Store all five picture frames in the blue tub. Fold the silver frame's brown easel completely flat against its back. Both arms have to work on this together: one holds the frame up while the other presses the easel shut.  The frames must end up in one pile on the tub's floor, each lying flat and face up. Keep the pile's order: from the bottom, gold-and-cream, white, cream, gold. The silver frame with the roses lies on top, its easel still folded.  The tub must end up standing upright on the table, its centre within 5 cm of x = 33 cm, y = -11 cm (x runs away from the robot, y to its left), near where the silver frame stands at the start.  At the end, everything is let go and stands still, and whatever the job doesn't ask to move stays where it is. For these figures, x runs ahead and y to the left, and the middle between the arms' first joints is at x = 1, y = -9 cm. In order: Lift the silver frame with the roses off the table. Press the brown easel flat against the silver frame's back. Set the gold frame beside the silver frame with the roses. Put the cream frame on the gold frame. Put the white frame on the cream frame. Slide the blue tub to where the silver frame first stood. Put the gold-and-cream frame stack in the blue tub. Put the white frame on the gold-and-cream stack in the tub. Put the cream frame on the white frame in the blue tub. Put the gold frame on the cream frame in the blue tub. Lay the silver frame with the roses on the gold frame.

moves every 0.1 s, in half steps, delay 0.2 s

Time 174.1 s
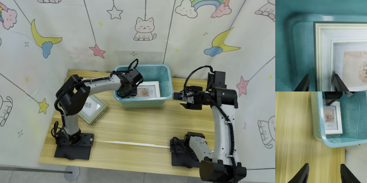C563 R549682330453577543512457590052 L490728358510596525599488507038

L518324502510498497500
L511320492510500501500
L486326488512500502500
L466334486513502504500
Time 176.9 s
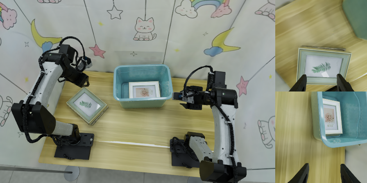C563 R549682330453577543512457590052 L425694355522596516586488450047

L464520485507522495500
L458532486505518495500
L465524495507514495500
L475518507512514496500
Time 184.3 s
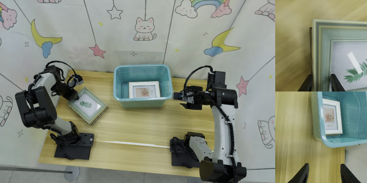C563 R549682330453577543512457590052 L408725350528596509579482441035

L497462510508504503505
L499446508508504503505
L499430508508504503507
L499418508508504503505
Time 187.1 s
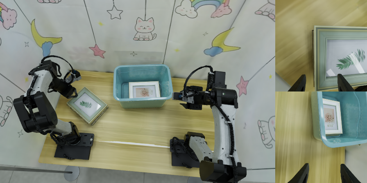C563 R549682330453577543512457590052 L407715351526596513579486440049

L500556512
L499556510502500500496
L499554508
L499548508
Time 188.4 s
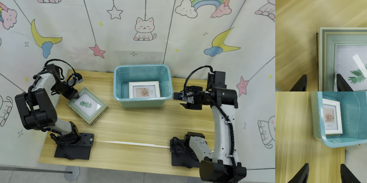C563 R549682330453577543512457590052 L407723353526595515578489439046

L502524500498500498493
L502524500
L502524500
L502522498
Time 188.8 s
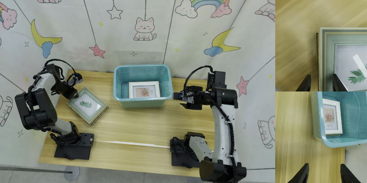C563 R549682330453577543512457590052 L407724353526595515578488439034

L503522496496500499485
L503522496496500499485
L498522498498500502472
L492522503501500504480
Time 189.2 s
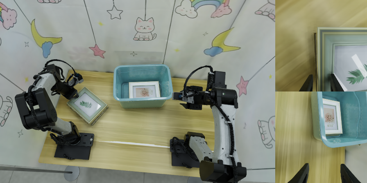C563 R549682330453577543512457590052 L408724352528595514578486439024

L492522503501500504481
L492522503501500504481
L492522503501500504481
L494510503
L494498501
L494498501
L494498501
L494498503
L494498503
L494498503
L494498503
L494498503
L494498503
L494498503
L494498503
L494498503
L494498503
L494498503
L494498503501500506527
L494496503501500506527
L494494503501500504522
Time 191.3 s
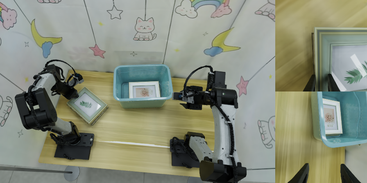C563 R549682330453577543512457590052 L408724352528595514578486439023

L494492503
L494456503500500502505
L494420503500500502505
L494386503500500502507
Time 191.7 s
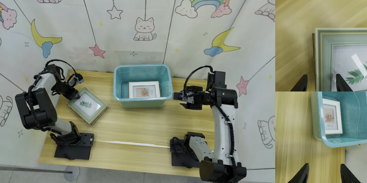C563 R549682330453577543512457590052 L408724352527595514578487438046

L497370494
L502410482
L504454471
L506490467492498499500
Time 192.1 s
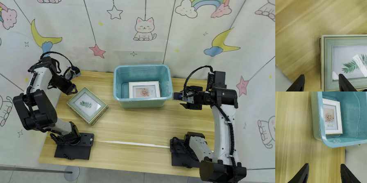C563 R549682330453577543512457590052 L406709357526595517578490438053

L503496475
L501494480
L500490484
L500488486
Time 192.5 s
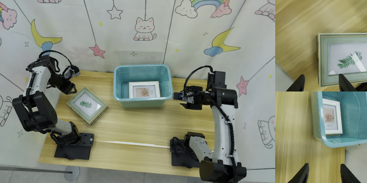C563 R549682330453577543512457590052 L407709355527595515578487438053

L500488486
L500488486
L500488486
L500488486
L500488486
L500490488
L501496492
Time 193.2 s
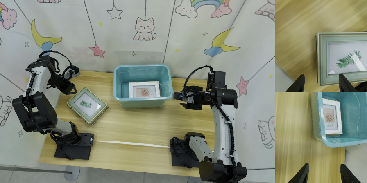C563 R549682330453577543512457590052 L407708354527595514578488438053

L499498496
hold
hold
L498516500500500502500
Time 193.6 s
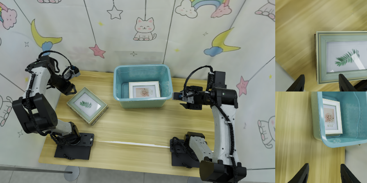C563 R549682330453577543512457590052 L407707353526595514578488438053

L497534504502500502500
L494548503
L491552509506498501500
L492552515508500503500
L490554517508500503500
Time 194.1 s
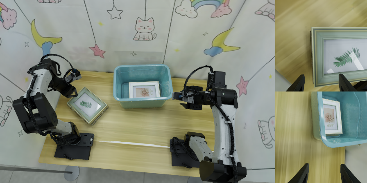C563 R549682330453577543512457590052 L408713350527596511578485439053

L489550520508500503494
L487548522508500503494
L487546524506500503494
L489542522506500501500
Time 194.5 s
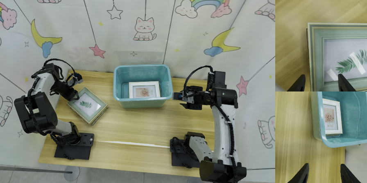C563 R549682330453577543512457590052 L408720349527596511578485439048

L489536522506500501500
L491524519506500501500
L491516519506500501500
L492512517
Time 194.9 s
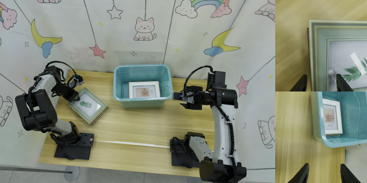C563 R549682330453577543512457590052 L408725350527596512578486439046

L494512513
L493512511
L493512511
L493512511
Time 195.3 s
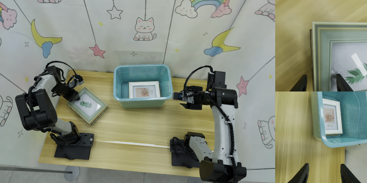C563 R549682330453577543512457590052 L408725351526596513578487439046

L493512511502500502487
L493512511502500502487
L493512511502500500493
L493512511
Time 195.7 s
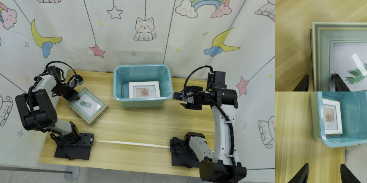C563 R549682330453577543512457590052 L408725350527596513578487439034

L493512511
L493512511
L493512511502500502485
L493512511502500502485
L491512509502500502473
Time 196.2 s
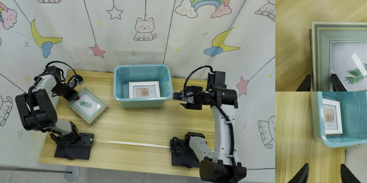C563 R549682330453577543512457590052 L408725350527595513578486439027

L491512509502500502473
L491512509502500502474
L491512509
L491512509
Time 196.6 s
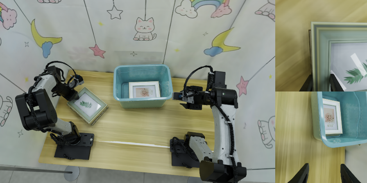C563 R549682330453577543512457590052 L408725350527595513578486439027

L493500509
L495488509
L495488509
L493488509
L493488511
L493488511
L493488511
L493488511
L493488511
L496488513
L497490510
L499492506
L503496504
L502496502
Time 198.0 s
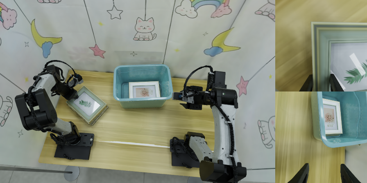C563 R549682330453577543512457590052 L407724352526596514578488439027

L502496502
L503496504
L502496502
L502496502
L502496502
L502496502
L502496502
L502496502
L502486502
L502476502
L504456499
L507442491497498496490
L508422485499494496490
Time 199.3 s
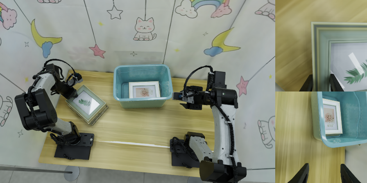C563 R549682330453577543512457590052 L406722354525596516578490438027

L509406479501492496490
L509392477503486496490
L509386475503484496490
L510388472501480494490
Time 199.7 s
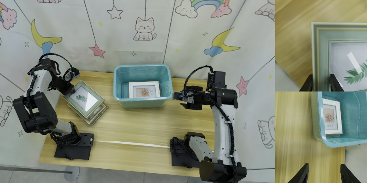C563 R549682330453577543512457590052 L405709356523595521579495439027

L512388470501476492490
L518392471503474490490
L524396470503472490490
L541408472503472490490
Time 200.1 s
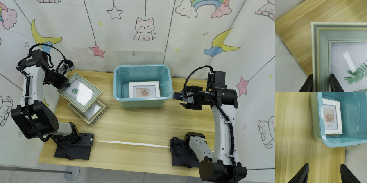C563 R549682330453577543512457590052 L404692356520594528583499444027

L557418476501472490490
L578438479498472488490
L589452484496468488490
L562470484497470490490
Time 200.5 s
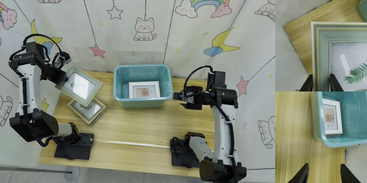C563 R549682330453577543512457590052 L409680356519592533587500451027

L563480487497468490490
L566482493499466492490
L564482495501472494490
L571482501503472492490
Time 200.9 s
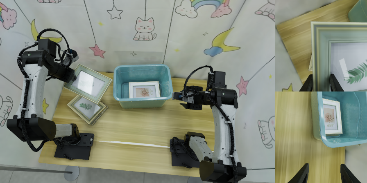C563 R549682330453577543512457590052 L421677354518593531591496458027

L570482509505468491490
L564484512505470493490
L573486516505470491490
L576488524505466491490
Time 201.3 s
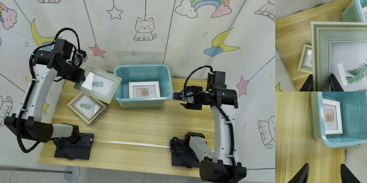C563 R549682330453577543512457590052 L434676352517594529593494464027

L568490525507470493490
L576488528509470491490
L578488528509468491490
L572486529509470491490
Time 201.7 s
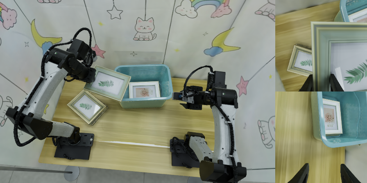C563 R549682330453577543512457590052 L445676352514595527596494472027

L580486528509470489490
L582486527509468489490
L574486526511472488490
L582490521509472489490
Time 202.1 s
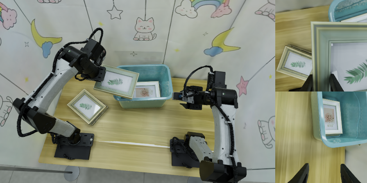C563 R549682330453577543512457590052 L455676354512595528598493479027

L584490521507470489490
L576488522509472489490
L579496518505472491490
L577502516505472491490
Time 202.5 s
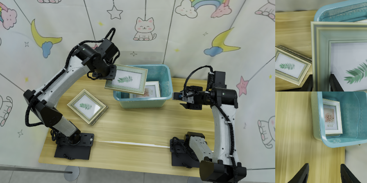C563 R549682330453577543512457590052 L468676355512595528599492487027

L567500517505476491490
L562518512503476494490
L562528514503476494490
L560546514503478494490
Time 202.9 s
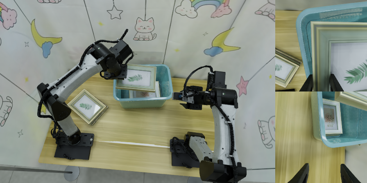C563 R549682330453577543512457590052 L480678356511595528599490494027

L560562514503480492490
L543546516505484489490
L530560514503486492490
L528570514503490492490
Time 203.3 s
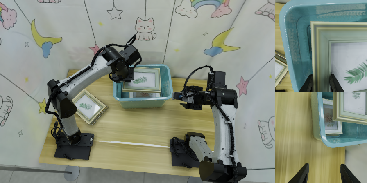C563 R549682330453577543512457590052 L487687357508596525600491502027

L524566511503490492490
L524570511503492492490
L526574513505492489490
L526564511505494489490
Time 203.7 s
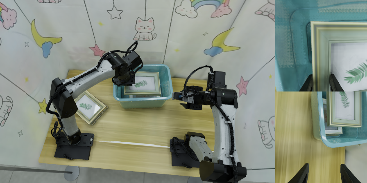C563 R549682330453577543512457590052 L487696357506597524600493504027

L524568511505494489490
L526564513504494487490
L524558511505494489490
L523556507505494489490
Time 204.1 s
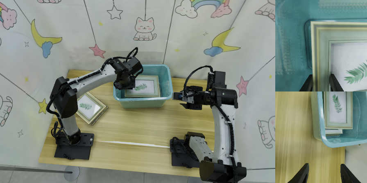C563 R549682330453577543512457590052 L487707357506597524600493504027

L523548509505494489490
L521544507505494489490
L521536505505494491490
L519534504503494492490
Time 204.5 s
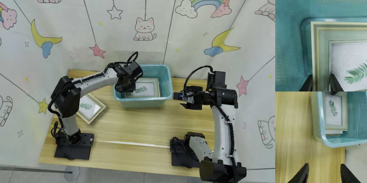C563 R549682330453577543512457590052 L488715357507597524600492504027

L517530504503494492490
L515530504503494492490
L512530500503494494490
L512528500501496494490
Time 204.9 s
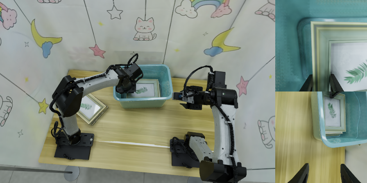C563 R549682330453577543512457590052 L488718358508597525600491504027

L512528500501494494490
L512522500501494494490
L512518498501496494490
L512514498501496494490
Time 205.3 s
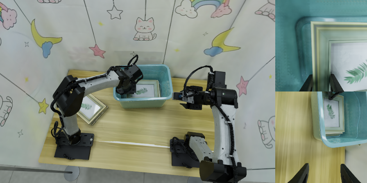C563 R549682330453577543512457590052 L488721358508597525600491504027

L512514498501496494490
L510514499501494494490
L510514497501494494490
L510514497501496494490
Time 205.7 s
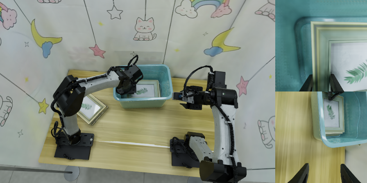C563 R549682330453577543512457590052 L489721358508596525599490504027

L510512497501496494490
L510510497501496496490
L510510497501496496490
L508510499501494496490
